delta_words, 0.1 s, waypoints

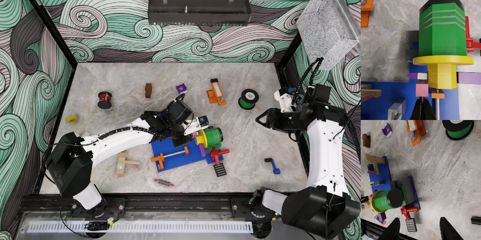R 307 669 360, -41 81 42, 89 45 0, 50. L 39 759 346, 47 85 24, 27 12 -96, 5. Camera 890, 1 88 48, 100 -1 0

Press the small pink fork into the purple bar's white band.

R up 1 tipaway 0 close 1 L right 13 up 9 away 5 tipnear 1 close 5
